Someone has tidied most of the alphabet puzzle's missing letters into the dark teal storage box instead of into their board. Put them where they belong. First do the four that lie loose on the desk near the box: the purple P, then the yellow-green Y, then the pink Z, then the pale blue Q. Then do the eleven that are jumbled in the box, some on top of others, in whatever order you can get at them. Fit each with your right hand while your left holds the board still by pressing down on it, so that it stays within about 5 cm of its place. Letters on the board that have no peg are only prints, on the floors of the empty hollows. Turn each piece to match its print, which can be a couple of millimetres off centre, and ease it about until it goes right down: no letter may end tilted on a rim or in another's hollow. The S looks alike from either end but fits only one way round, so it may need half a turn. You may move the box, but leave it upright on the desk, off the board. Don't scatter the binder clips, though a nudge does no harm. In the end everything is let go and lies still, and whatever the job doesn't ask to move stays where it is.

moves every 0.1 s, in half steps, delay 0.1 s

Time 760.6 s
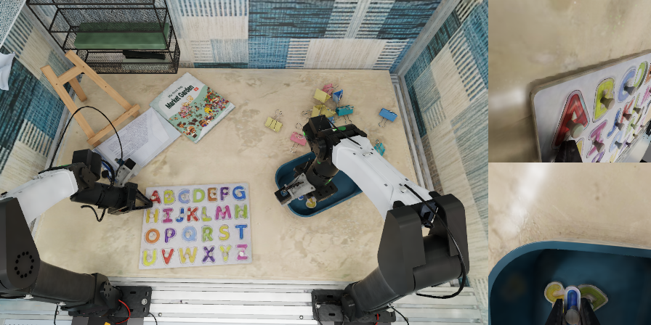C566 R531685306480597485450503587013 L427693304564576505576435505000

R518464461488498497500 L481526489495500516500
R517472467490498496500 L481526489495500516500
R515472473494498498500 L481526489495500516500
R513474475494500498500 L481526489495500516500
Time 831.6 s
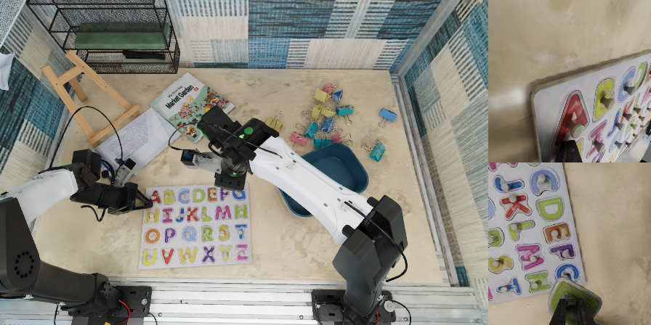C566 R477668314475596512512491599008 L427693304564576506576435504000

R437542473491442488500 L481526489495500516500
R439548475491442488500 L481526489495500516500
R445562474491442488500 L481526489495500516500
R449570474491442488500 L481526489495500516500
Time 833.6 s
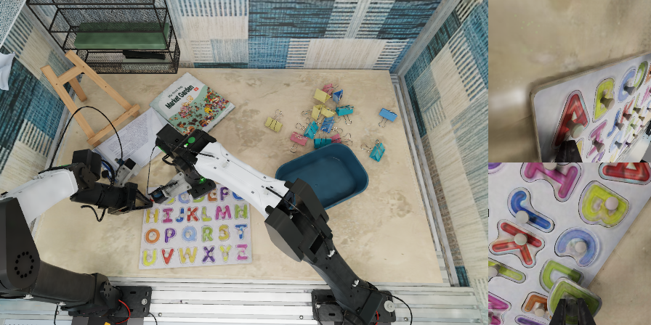C566 R456689312478598499446489583008 L427693304564576506576435504000

R505540480490494494500 L481526489495500516500
R505540480490494494500 L481526489495500516500
R507540478488494493500 L481526489495500516500
R507536480490494492500 L481526489495500516500
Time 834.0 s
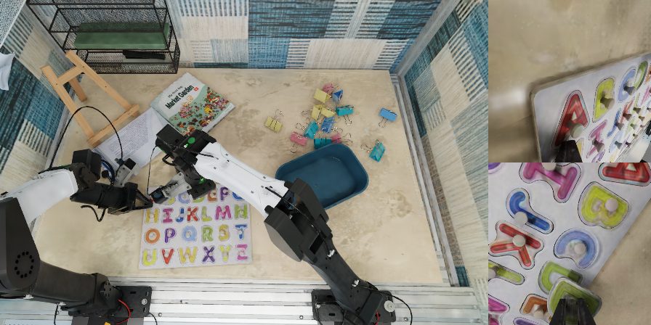C566 R456690311478598498445489583008 L427693304564576506576435504000

R507524484492496494500 L481526489495500516500
R506508490 L481526489495500516500
R504498496 L481526489495500516500
R502496498 L481526489495500516500
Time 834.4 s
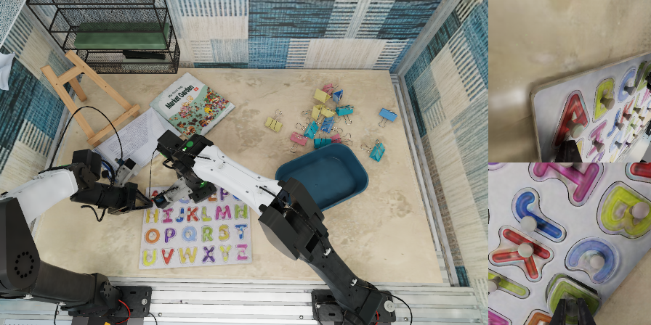C566 R457695309481598494443494582008 L427693304564576506576435504000

R502494500 L481526489495500516500
R502496502 L481526489495500516500
R500496502 L481526489495500516500
R498496502 L481526489495500516500
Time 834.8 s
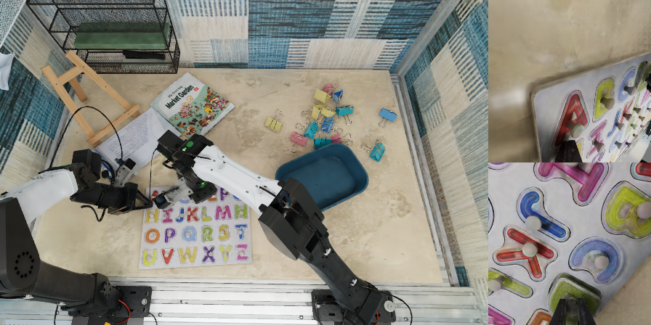C566 R457695309481598493443495582008 L427693304564576506576435504000

R498496504 L481526489495500516500
R498496504 L481526489495500516500
R498496504 L481526489495500516500
R498496504 L481526489495500516500
R500500504 L481526489495500516500
R504506504502500504500 L481526489495500516500
R504510504 L481526489495500516500
R502514502 L481526489495500516500
R502506502 L481526489495500516500
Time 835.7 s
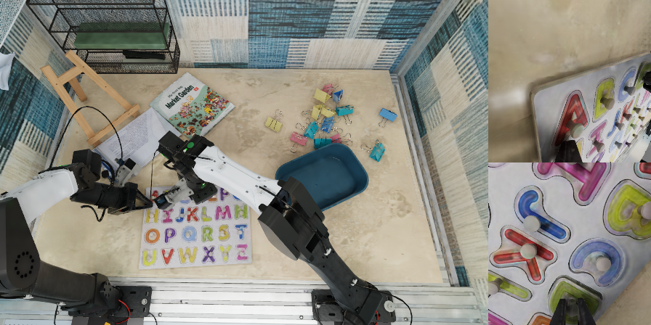C566 R457696309481598493443494582008 L427693304565576506576435505000

R502506502 L481526489495500516500
R502506502 L481526489495500516500
R502506502 L481526489495500516500
R502506502 L481526489495500516500
R502506502 L481526489495500516500
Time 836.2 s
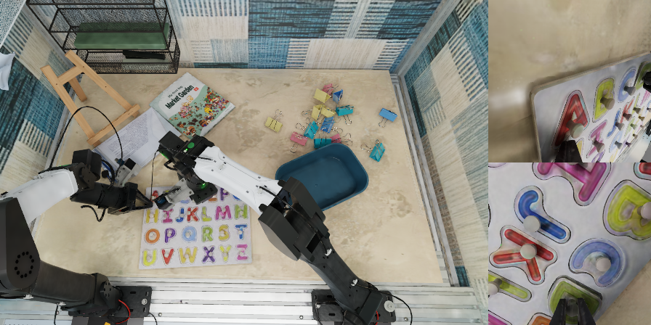C566 R457696309480598494443494582008 L427693304565576506576435505000

R502506500 L481526489495500516500
R502506500 L481526489495500516500
R502506500 L481526489495500516500
R500506500 L481526489495500516500
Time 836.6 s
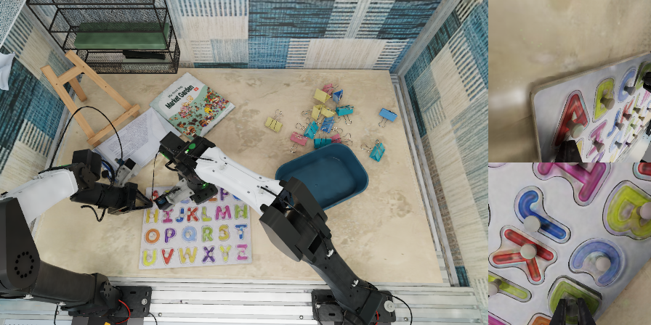C566 R457696309479598494443493582008 L427693304565576506576435505000

R500504500 L481526489495500516500
R500504500 L481526489495500516500
R500504500 L481526489495500516500
R498506496 L481526489495500516500
R494506492 L481526489495500516500
R494506494 L481526489495500516500
R496506496 L481526489495500516500
R496506496498500500500 L481526489495500516500
R496506496 L481526489495500516500
R496506496 L481526489495500516500
R496506496 L481526489495500516500
R496506496 L481526489495500516500
R496506496 L481526489495500516500
R496506496 L481526489495500516500
R496506496 L481526489495500516500
R498506496 L481526489495500516500
R498506496 L481526489495500516500
R500506496 L481526489495500516500
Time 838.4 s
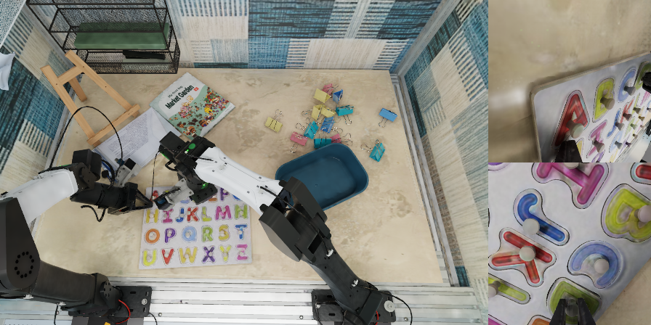C566 R457696309479598494442493581008 L427693304565576506576435505000

R500506496 L481526489495500516500
R500506496 L481526489495500516500
R500506498 L481526489495500516500
R500506498 L481526489495500516500
R500504498 L481526489495500516500
R500504498 L481526489495500516500
R500504498 L481526489495500516500
R500506496496500502500 L481526489495500516500
R498506494492500504500 L481526489495500516500
R500508496490500506500 L481526489495500516500
R500508496488500507500 L481526489495500516500
R502508496486500509500 L481526489495500516500
R502510496486498509500 L481526489495500516500
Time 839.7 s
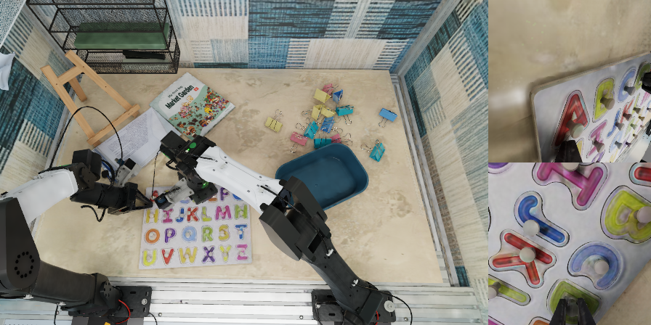C566 R457696309477597492443494582008 L427693304565576506576435505000

R502510498488498507500 L481526489495500516500
R504512498490498504500 L481526489495500516500
R504510498492498504500 L481526489495500516500
R502506500 L481526489495500516500
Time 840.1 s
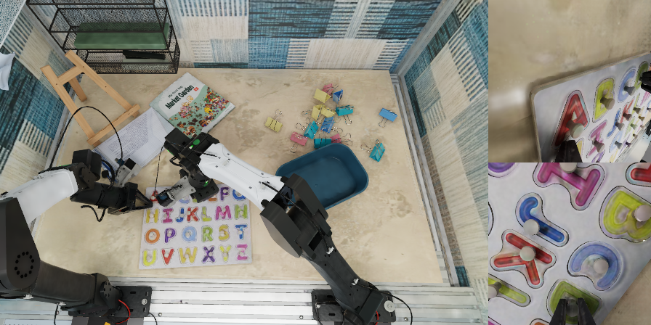C566 R457696309474596487444496583008 L427693304565576506576435505000

R502506500 L481526489495500516500
R502506500 L481526489495500516500
R502506500 L481526489495500516500
R502506500 L481526489495500516500
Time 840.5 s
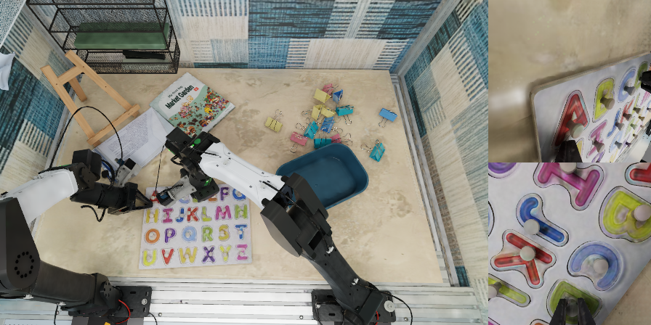C566 R457696309473595486444496583008 L427693304565576506576435505000

R502506500 L481526489495500516500
R502506500 L481526489495500516500
R502506500 L481526489495500516500
R502506500 L481526489495500516500
R502506500 L481526489495500516500
R502506500 L481526489495500516500
R502506500 L481526489495500516500
R502506500 L481526489495500516500
R502506500 L481526489495500516500
R502502500500498500521 L481526489495500516500
R500498500500500500521 L481526489495500516500
R502494500500500500514 L481526489495500516500
R508492496 L481526489495500516500
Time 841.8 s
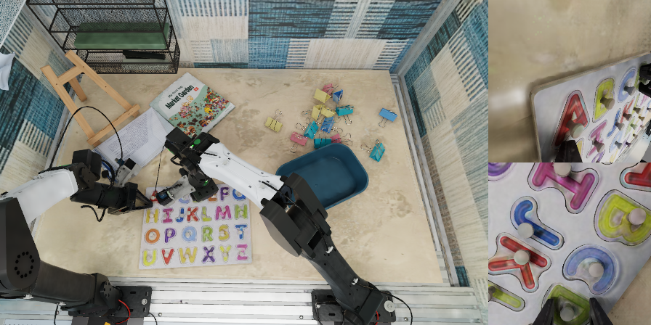C566 R456697309472595487444495583027 L427693304565576506576435505000

R508480496 L481526489495500516500
R508470496 L481526489495500516500
R508454496 L488518493496500510500
R510438496 L492512494498500506500
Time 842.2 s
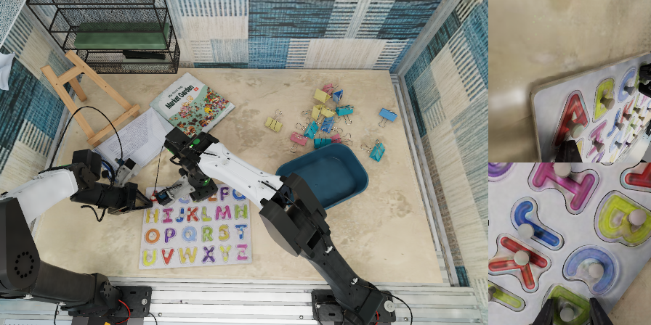C566 R455697309473595486444496583028 L427693304565576506576435505000

R514414497498508502500 L496500498498500504500
R518394501496516508500 L500492498500500500500
R542384494493528518500 L496472500
R561368487491538526500 L492454500
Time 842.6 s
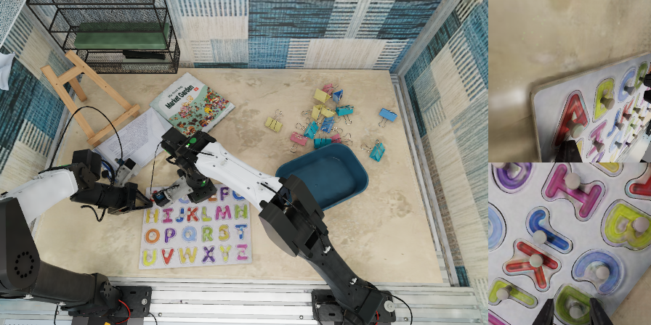C566 R456694306475595483445501584028 L427693304564576505576435504000

R577366482496544534500 L482434501
R576376491500546540500 L476416505
R548402502506536538500 L478422507
R542424500506536538500 L492442498
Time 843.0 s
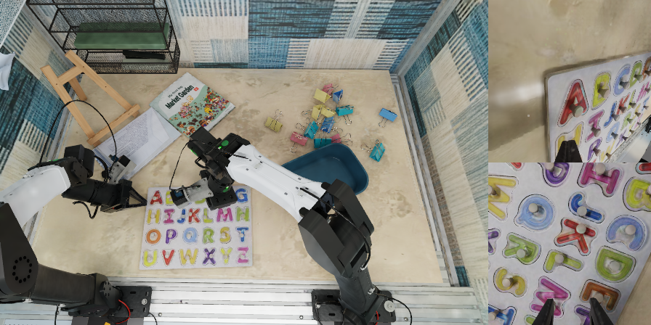C566 R470684299464591481462504592028 L423688305562578505578437505000

R546436498506536538500 L504462492
R546440496506532534500 L506470494
R548432502510534538500 L504470500
R546430504514536541500 L504472504506500496500
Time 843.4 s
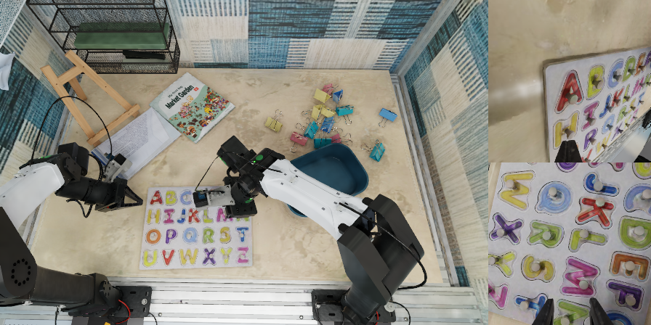C566 R479683295454587484477505597028 L422685304563578503578437505000

R544438500512532536500 L504472506506498496500
R546438502514532535500 L504474508506498496500
R538440504516532535500 L504480508504498496500
R546446500514530533500 L504488506
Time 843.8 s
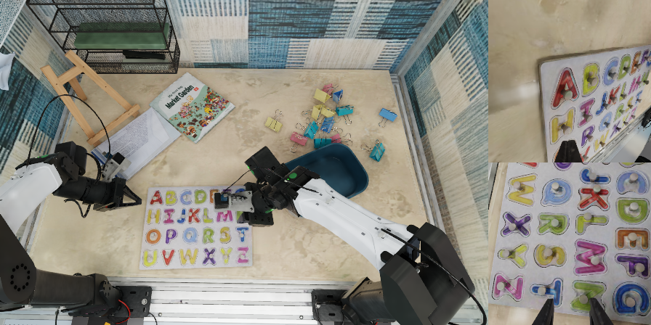C566 R488681291442581492492504600028 L422683304562578504578437504000

R528446509513522527500 L504494502
R519446513515520525500
R519452511515518523500
R526456505513518521500
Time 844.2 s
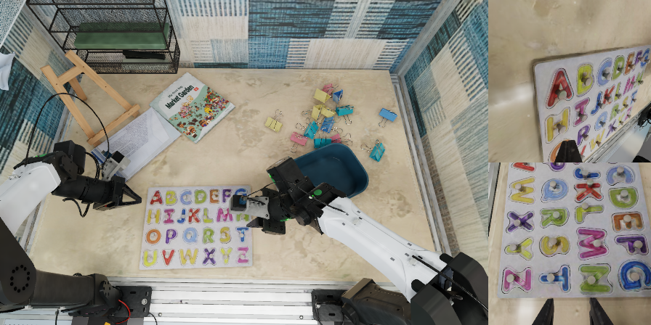C566 R494680289436577500503503600028 L423681304564577505577436504000

R522454509515516521500
R517454511515514519500
R515458511515512517500
R517458511515512515500
